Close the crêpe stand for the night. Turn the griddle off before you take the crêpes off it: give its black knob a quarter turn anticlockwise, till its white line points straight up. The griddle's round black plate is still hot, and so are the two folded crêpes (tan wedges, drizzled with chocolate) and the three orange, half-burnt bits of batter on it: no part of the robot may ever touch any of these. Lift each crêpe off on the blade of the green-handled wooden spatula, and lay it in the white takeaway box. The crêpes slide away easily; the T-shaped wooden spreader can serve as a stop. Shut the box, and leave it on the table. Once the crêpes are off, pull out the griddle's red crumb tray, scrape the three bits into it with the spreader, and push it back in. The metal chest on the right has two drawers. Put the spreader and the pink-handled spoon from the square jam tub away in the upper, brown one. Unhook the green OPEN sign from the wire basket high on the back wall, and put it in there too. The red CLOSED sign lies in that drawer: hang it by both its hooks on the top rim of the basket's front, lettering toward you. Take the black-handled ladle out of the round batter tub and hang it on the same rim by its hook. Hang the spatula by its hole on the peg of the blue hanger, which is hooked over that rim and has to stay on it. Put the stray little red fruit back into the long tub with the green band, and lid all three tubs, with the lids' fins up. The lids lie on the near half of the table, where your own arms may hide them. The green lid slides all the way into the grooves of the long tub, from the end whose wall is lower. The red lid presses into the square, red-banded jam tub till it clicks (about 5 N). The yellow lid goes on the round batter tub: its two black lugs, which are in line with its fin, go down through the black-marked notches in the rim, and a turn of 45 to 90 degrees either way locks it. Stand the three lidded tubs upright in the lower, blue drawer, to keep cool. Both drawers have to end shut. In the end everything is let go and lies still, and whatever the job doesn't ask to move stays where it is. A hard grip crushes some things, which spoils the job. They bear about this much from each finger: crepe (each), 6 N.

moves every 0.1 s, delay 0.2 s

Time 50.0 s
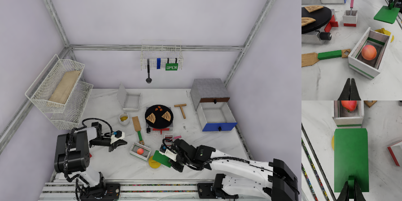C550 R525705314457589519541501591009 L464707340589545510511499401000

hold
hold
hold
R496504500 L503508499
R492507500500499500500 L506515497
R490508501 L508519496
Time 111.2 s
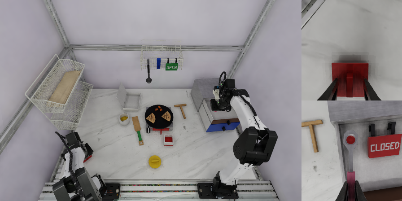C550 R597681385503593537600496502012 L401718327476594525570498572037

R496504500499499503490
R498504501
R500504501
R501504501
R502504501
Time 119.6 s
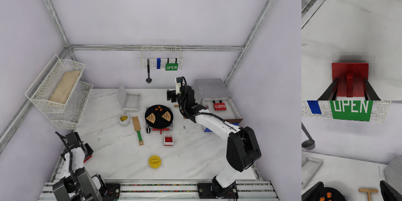C550 R534660411484527595598493518092 L401718327476594525570498572037

R512433526532516509500
R514442522528515508500
R517449520525515508500
R520450518523515508500
R521450516522515509500
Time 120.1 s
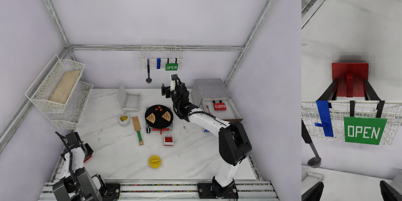C550 R528652416485511598598491516092 L401718327476594525570498572037

R522452515521515509500
R522454514520515509500
R522456514520515509500
R523458513519514509500
R526460511518514509500
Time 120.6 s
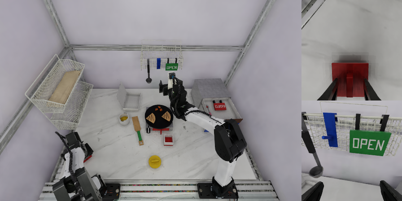C550 R524648419486502599598491515092 L401718327476594525570498572037

R528462510516514509500
R529462509515514509500
R529464509514514509500
R529465509514514509500
R529465509514514509500
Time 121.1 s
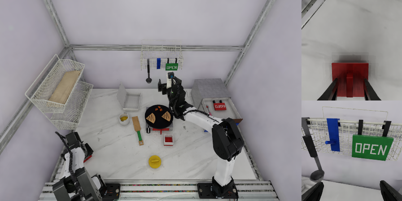C550 R524647420486499599599490514092 L401718327476594525570498572037

R527468507513513509500
R523472504511511508500
R520477502509508506500
R514482501508506505500
R508488500506503503500
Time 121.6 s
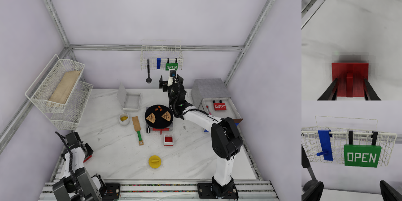C550 R529641422496490599600495503092 L401718327476594525570498572037

R502492499504501502500
R499497499
hold
R498502500
R498503500
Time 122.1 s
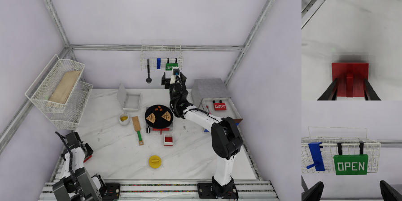C550 R531637422499485599600497500092 L401718327476594525570498572037

R498504500
R498504500
R498503500
R498503500
R498503500
R498503500
R498503507
R499502514
R499500521
R502497522
R503494519
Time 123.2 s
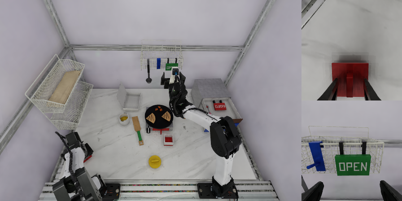C550 R530639425498486599600497501092 L401718327476594525570498572037

R502494514
R501495509
R501497508
R501497508
R502496510
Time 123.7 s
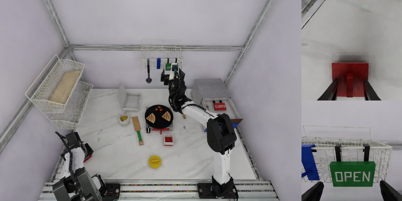C550 R530638430498486599600496501092 L401718327476594525570498572037

R502496510
R502496510
R503497507
R502497504
R503497502
